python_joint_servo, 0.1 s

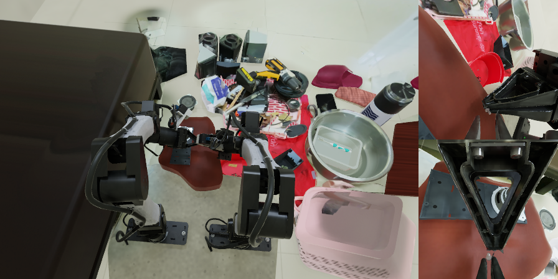R joints -1 84 42 -24 -51 -86, 287 -8 180, 26 77 -58, 93 -5 36, 3. L joints 8 93 53 -45 61 22, 288 27 194, 15 -86 -49, -37 -51 78, 13. Camera -96 -40 917, 48 3 -88, 7 -100 0
right.servo_j([-0.010, 1.468, 0.728, -0.427, -0.885, -1.507])
right.gripper.move(0.003)
left.servo_j([0.141, 1.631, 0.917, -0.793, 1.059, 0.391])
left.gripper.move(0.013)

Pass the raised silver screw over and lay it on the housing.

right.servo_j([-0.010, 1.468, 0.728, -0.427, -0.885, -1.509])
right.gripper.move(0.001)
left.servo_j([0.110, 1.632, 0.879, -0.720, 1.057, 0.309])
